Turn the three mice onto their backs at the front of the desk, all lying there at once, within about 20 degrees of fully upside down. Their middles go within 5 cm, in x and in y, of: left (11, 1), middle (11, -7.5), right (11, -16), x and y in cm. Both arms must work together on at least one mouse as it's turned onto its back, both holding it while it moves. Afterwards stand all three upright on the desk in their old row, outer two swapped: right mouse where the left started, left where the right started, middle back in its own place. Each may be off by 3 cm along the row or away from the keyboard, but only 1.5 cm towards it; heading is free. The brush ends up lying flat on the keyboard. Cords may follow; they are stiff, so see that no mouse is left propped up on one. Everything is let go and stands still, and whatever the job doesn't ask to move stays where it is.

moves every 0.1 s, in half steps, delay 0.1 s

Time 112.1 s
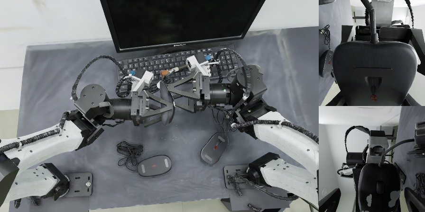C572 R506648307400502500502600510094 L508654296600502497503400502061

R482516493496488494500
R488518495494490496500
R494518492494492496500
R496518492494492496500
R496516492494492496500
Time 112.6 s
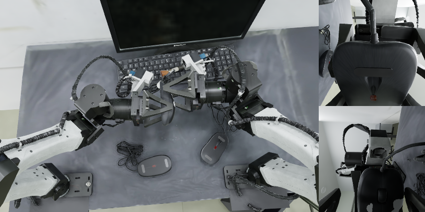C572 R505648307400503498503599510094 L508654296600502497503400502061

R496516492494492498500
R496514494494494498500
R498508496
hold
hold
